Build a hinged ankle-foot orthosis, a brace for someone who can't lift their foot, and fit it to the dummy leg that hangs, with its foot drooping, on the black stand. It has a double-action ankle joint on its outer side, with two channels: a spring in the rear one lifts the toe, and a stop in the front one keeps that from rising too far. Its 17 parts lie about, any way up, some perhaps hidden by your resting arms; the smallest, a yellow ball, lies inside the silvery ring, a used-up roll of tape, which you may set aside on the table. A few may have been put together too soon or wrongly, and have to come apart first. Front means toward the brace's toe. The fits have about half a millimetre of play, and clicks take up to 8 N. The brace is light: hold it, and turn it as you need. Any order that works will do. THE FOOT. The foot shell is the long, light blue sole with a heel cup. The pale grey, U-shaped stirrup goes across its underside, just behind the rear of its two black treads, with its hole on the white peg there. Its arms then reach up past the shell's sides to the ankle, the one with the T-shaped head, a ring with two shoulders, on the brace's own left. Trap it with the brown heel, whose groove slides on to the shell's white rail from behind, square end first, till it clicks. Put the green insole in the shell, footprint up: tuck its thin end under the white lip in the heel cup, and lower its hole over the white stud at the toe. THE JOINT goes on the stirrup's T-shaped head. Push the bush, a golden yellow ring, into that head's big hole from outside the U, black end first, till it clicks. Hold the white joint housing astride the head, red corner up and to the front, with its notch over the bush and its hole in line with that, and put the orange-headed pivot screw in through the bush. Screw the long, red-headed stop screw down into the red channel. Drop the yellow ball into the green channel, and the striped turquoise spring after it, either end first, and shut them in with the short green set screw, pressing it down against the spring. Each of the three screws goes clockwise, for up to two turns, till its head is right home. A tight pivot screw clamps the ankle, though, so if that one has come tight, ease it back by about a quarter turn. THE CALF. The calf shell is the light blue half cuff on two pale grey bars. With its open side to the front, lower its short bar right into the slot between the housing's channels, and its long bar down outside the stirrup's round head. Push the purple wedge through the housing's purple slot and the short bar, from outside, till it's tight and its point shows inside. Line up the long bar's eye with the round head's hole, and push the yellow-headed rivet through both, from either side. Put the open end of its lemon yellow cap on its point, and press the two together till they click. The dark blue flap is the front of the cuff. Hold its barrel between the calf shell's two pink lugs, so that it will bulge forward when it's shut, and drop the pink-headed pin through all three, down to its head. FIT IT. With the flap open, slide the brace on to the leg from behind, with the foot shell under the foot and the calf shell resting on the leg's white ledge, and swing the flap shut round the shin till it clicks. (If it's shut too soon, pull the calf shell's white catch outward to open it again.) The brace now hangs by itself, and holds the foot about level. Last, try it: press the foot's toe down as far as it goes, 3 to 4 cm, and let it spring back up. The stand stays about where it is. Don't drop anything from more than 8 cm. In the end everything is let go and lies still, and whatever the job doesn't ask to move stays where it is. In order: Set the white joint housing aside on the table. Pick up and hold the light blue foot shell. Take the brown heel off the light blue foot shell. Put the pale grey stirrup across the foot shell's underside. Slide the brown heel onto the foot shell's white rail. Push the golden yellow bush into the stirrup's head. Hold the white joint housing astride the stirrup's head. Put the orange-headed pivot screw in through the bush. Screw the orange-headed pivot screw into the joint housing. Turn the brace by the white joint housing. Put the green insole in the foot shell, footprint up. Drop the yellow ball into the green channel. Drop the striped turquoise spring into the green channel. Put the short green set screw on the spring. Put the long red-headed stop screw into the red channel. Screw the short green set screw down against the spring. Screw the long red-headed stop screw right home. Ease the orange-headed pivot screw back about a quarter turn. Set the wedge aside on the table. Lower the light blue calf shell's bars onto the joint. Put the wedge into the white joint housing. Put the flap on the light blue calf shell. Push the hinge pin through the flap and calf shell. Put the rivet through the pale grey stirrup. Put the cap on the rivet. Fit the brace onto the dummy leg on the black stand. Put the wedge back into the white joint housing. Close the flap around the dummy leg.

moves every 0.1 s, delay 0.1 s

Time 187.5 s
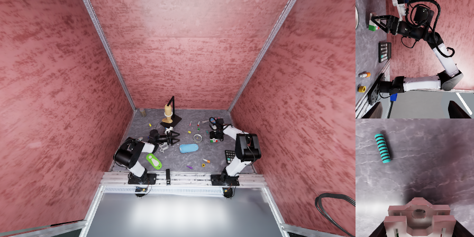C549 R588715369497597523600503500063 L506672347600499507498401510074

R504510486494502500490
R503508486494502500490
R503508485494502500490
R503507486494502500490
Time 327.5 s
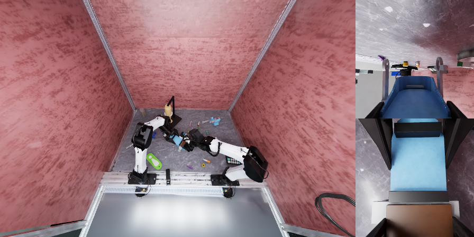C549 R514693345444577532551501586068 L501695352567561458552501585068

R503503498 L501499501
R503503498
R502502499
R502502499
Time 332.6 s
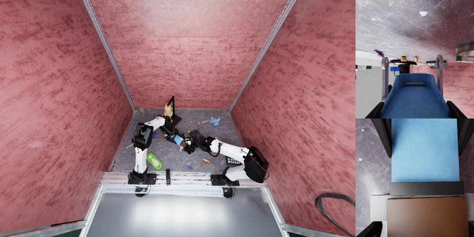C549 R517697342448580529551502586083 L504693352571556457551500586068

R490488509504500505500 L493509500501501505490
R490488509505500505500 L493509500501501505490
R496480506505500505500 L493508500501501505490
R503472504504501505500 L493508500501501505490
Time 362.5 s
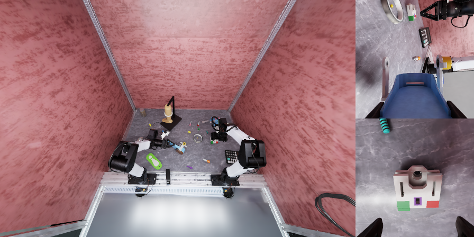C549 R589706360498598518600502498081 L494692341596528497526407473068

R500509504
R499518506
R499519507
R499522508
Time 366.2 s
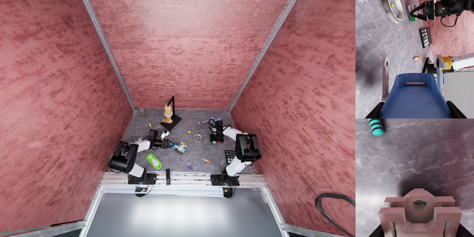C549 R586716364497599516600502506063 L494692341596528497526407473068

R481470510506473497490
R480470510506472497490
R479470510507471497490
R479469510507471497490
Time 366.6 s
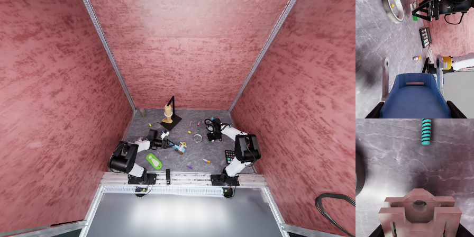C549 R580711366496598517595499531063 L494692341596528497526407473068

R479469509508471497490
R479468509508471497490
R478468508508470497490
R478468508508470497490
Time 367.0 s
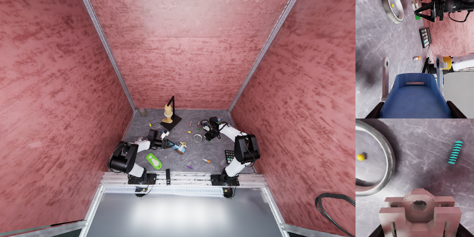C549 R573707367494598519583495556063 L494692341596528497526407473068

R478468507508471497490
R478468505508471496490
R478467504508471497490
R478466503509471497490
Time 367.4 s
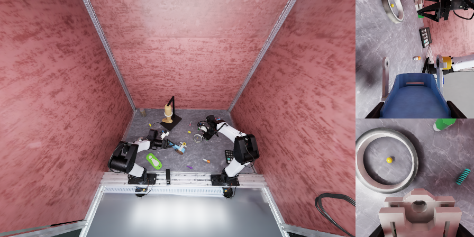C549 R566703368492598520564490576063 L494692341596528497526407473068

R479466503509471497490
R478467502509471497490
R477469502509471497490
R477472501509471497490
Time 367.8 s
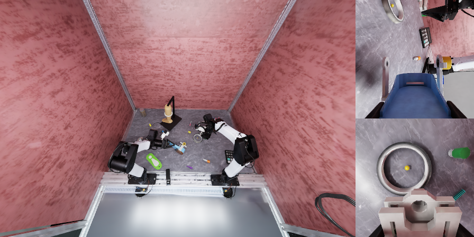C549 R559698368489597522541485590063 L494692341596528497526407473068

R478474500509471497490
R478476500509471497490
R477477501510471497490
R476478501510471498490
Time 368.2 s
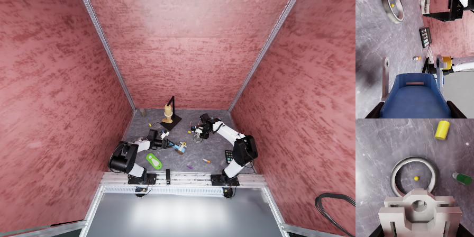C549 R552696367487597522514480597063 L494692341596528497526407473068

R476479501510471498490
R476479502511472498490
R474478502512472499490
R474479502512471499490
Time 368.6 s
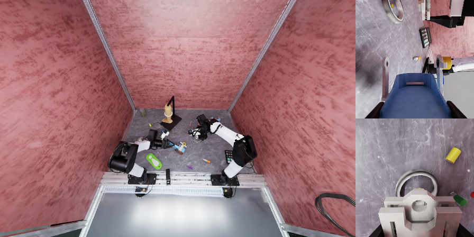C549 R546696365485597521486477596063 L494692341596528497526407473068

R474479502512471499490
R474479502512471499490
R473478502512471499490
R473478501512472499490
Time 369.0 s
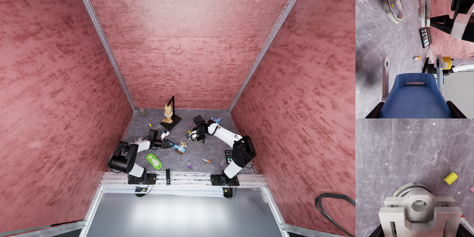C549 R539695363482596522460473587063 L494692341596528497526407473068

R473479501512472500490
R473480499512472499490
R473481499512472499490
R472481497512472499490
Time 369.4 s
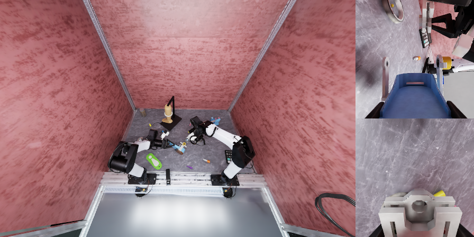C549 R532694360479595523437469572063 L494692341596528497526407473068

R474481497511474500490
R479482499510479501490
R483483499508486502490
R485483498507491503490
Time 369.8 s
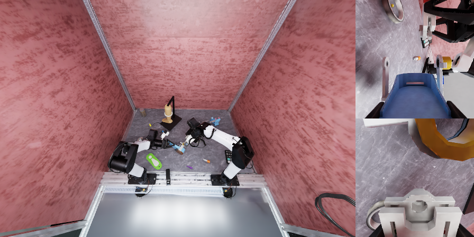C549 R526693358477595523423468555063 L494692341596528497526407473068

R486484497506494503490
R488485497505496503490
R491485497505497503490
R492486497505498503490
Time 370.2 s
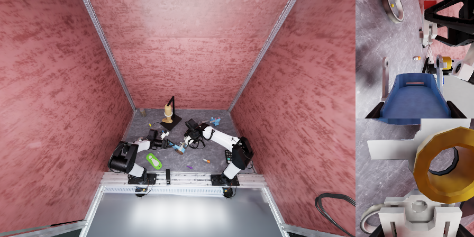C549 R523693356476594523420467551063 L494692341596528497526407473068

R492486496505498503490
R494486497504499503490
R497487499504500503490
R499486501504500503490
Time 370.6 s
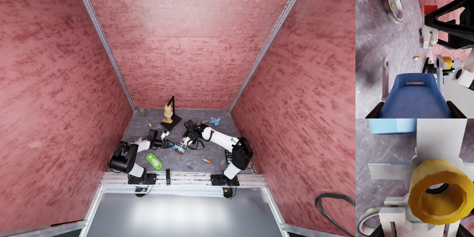C549 R521693355476594523419467549063 L494692341596528497526407473068

R499487501503500503490
R499486501503500503490
R499486500503500503490
R499488500503500503490
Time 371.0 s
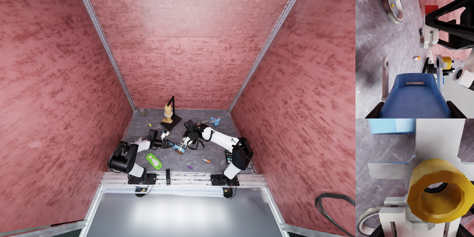C549 R521692355475594524420466549063 L494692341596528497526407473068

R499492500502500502490
R499497500
hold
hold
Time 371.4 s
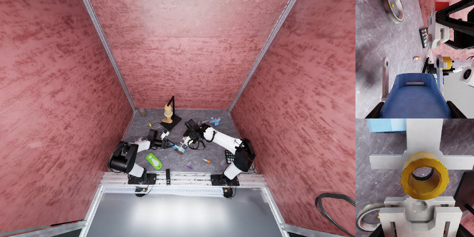C549 R521689355473593526420463548063 L494692341596528497526407473068

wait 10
R496502495499499500490
R492503490498499500490
R491501487
R493500488
R497499490
R500498491
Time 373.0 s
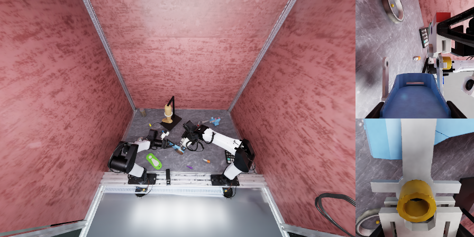C549 R517689351472593525420463547063 L494692341596528497526407473068

R500498490
R499499488
R498499489
R498500487
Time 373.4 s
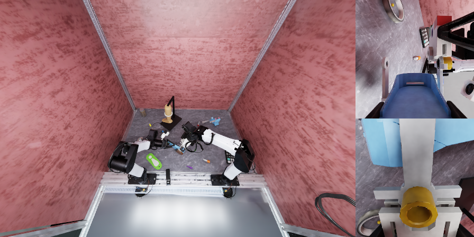C549 R516689350473593526420464547063 L493693341596528497526407473068

R498500488
R497500488497499501490
R496500486497499501490 L500499502
R494501484497498502490 L500499502
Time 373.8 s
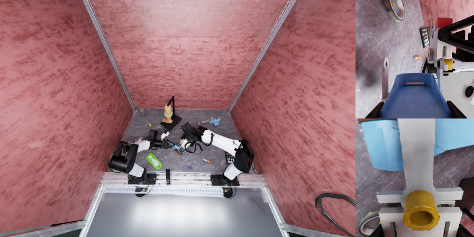C549 R516690349475593527420464549063 L493693340596528497527407474068

R494501484496498502490 L500499502
R494501484496498502490 L501498502
R494500485496497503490 L501498503
R494500485496497503490 L501498503
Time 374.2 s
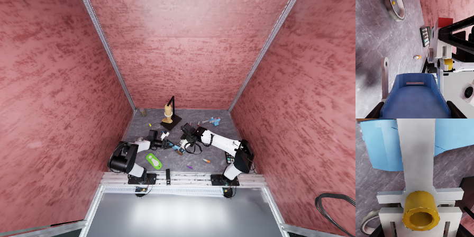C549 R516690349476593529421465549063 L493693340596528497527407474068

R493500485495496503490 L500498503
R493500485495496503490 L501498503
R493500486496496503490 L501498503
R494500486496496503490 L501498502
R493500486496496503490 L500498503
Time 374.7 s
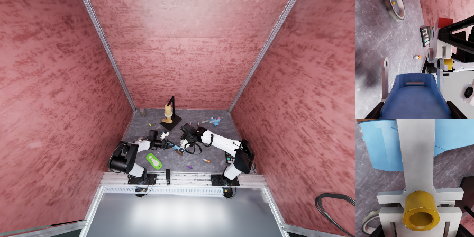C549 R517690349476593529421464550063 L493693340596528497527407474068

R493500487496496503490 L500498503
R495500490495496503490 L500498503
R497499493494496503490 L500498503
R498499494493495504490 L500498503
R499498496492495504490 L500498503
R500498497493495504490 L500498503
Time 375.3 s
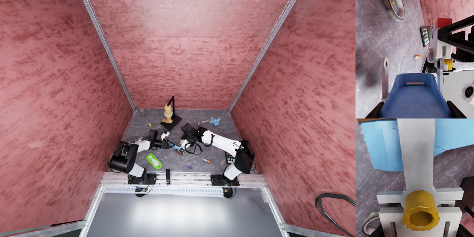C549 R517690349475593527421464550063 L494693340596528497526407473068

R501497499495496503490 L500498502
R499498498500498500490 L500499502
R498499497504499497490
R497500495503499497490
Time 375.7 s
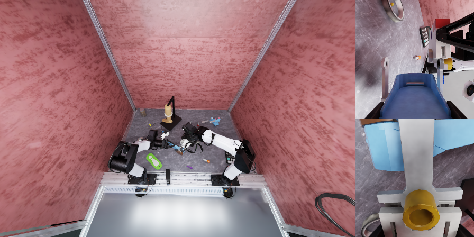C549 R517690349473593526421463550063 L494693340596528497526408472068

R496500492
R496501491498499500490
R494502489496498501490
R493502486495497502490
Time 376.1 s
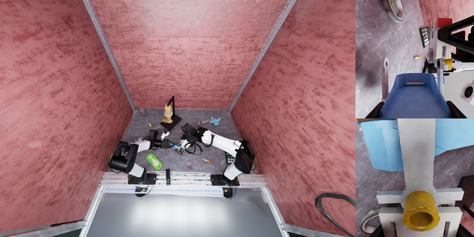C549 R517689349476592530421464549063 L494693340596528497526408473068

R492502486494496503490
R492502486494496503490
R492502486494496503490
R492502486495496503490
R492502486494496502490
R492502486494496503490
R493502486494496503490
R492502486495496503490
R492502486494496503490
R494502489494497503490
R496502492495497503490
R496502493495497503490
R497501495494497503490
R498501497494497502490
R499501499495497502490
R500500501495497502490
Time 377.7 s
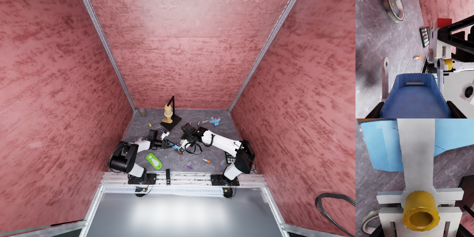C549 R517689349475593529421464550063 L494693341596528497526407473068

R500500501496497502490
R500500500496497501490
R499500500497497500490
R499500499497497500490
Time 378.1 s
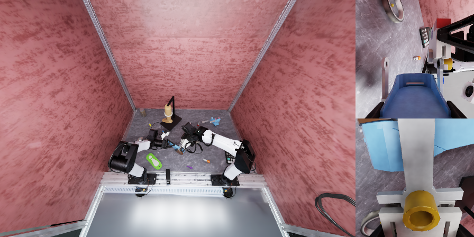C549 R517689350474593527422463550063 L494693341596528497526407473068

R499500499497497500490
R501500503497496500490
R503500506497496499490
R503501506497496498490
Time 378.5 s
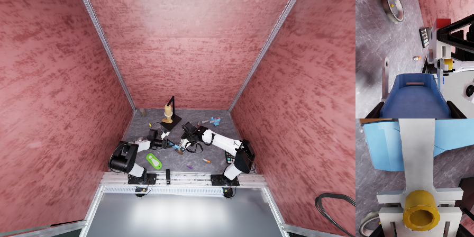C549 R516689350472593525421463548063 L494692341596528497526408472068

R505501507499498498490 L500501498
R508500509 L500502497
R509500511 L500502497
R508500510 L500502497
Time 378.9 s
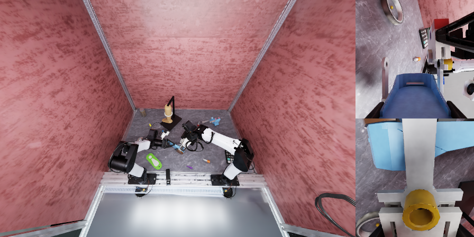C549 R516689350471593522419464546063 L494692341596528498526408472068

R507499510 L500502497
R506498510502502498490 L500502497
R506498510502502498490 L500502497
R506498510502502498490 L500502497
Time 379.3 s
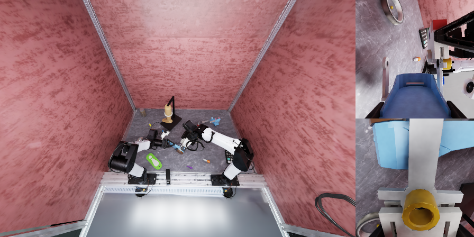C549 R517690350471594520418465546063 L494692341596528498526408472068

R506498510503503498490 L500502497
R505498510503503498490 L500502497
R504498508503502498490 L500502497
R504499507502502498490 L500502497
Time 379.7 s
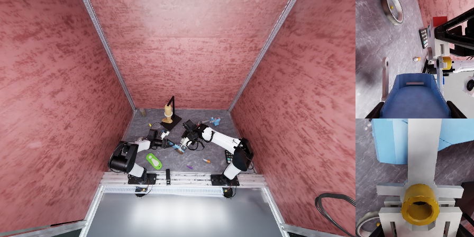C549 R517689351472594521419465547063 L494692341596528498526408472068

R503500504 L500502497
R502501502 L500502497
L500502497
L500501498
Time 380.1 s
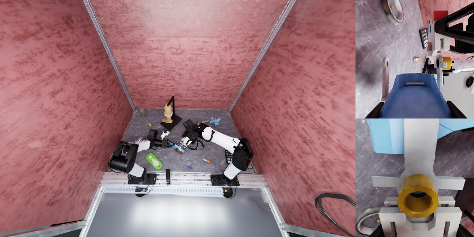C549 R518689353474594523419466547063 L494692341596528498526408472068

L499501498
hold
hold
hold
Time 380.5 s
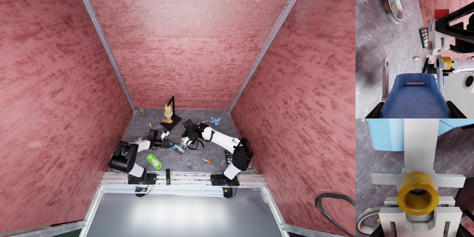C549 R518689353474594523419466547063 L494692341596528497526407473068

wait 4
R498502495500501502490
R497503490499503503490
R498501489499503503490
R499498488499502502490
R498494488
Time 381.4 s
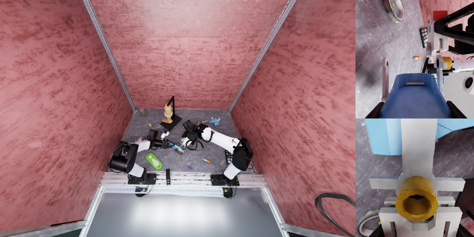C549 R518690351474594522420466549063 L493693341596528497526407473068

R498493487
R498494486
R498496486
R499497487
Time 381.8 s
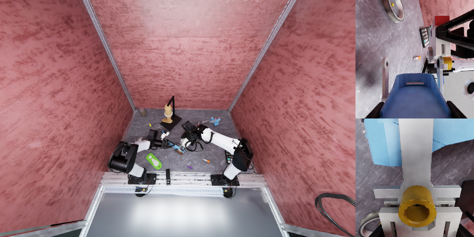C549 R516689350473594523420465549063 L493693340596528497526407473068

R498499487
R497500487
R497500487
R495501485 L501499502
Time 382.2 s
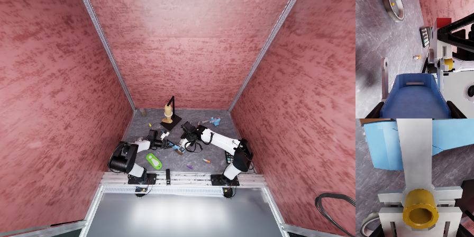C549 R516690349475594524420466550063 L493693340596528497527407474068

R493502483498499503490 L501499502
R493501483498499503490 L501499503
R493501484498498504490 L500499503
R493501484497498504490 L501498503
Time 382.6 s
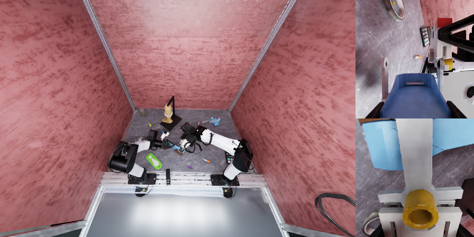C549 R516690349477594526421466551063 L493693340596528497527407474068

R493501484497497504490 L501498503
R493501484497497504490 L501498503
R492501484497497504490 L500498503
R492501485497497504490 L501498503
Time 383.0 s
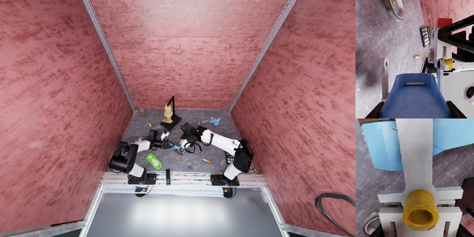C549 R517690349476593527421465551063 L493693340596528497526407474068

R492501486496496503490 L501498503
R492502487496496503490 L500499504
R494501489495496504490 L500499504
R496501492495496504490 L500499504
R497500494494496504490 L500499504
R498500495493495505490 L500499504
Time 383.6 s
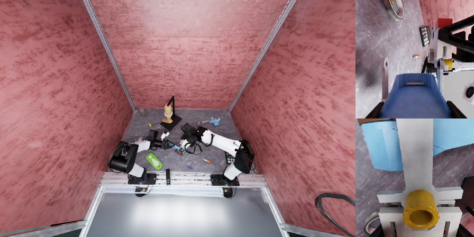C549 R517689348476593527422465551063 L493693340596528496526407474068

R499499497493495505490 L500499503
R500499498494495504490 L500499503
R500499498497496502490 L500500502
R499500498500498500490
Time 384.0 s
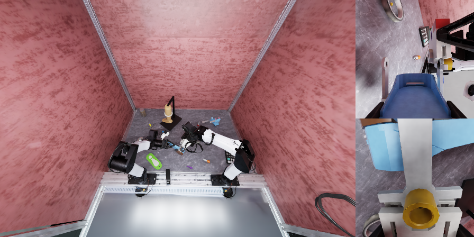C549 R517689349472593523422464551063 L494692340596528497526407472068

R498501497502499498490
R498502496504500497490
R497502493502500498490
R495502491
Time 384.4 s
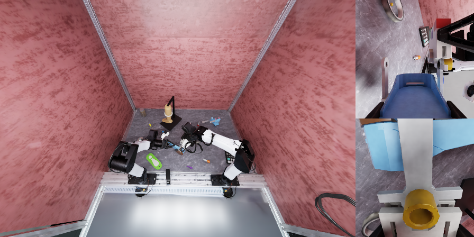C549 R517689349475593527421464550063 L494693340596528497526407473068

R495503490498499501490
R493503487496498502490
R492503485495497503490
R491503485495497503490
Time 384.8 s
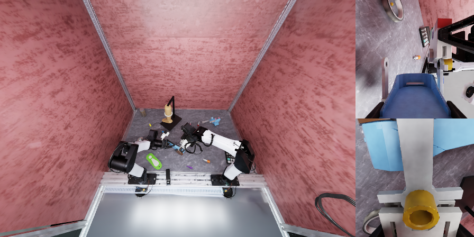C549 R517689349476593528421465551063 L494693340596528497526407473068

R491503485495497503490
R491503485495496503490
R491503485495496503490
R491503485495496503490
R491503485495496503490
R491503485495496503490
R491503485495496503490
R491503485495496503490
R493503489495497503490
R495502492495497503490
R495502492495497503490
R497502495495497503490
R498501497495497503490
R498501497495497503490
R499501500495497503490
R500500502496497502490
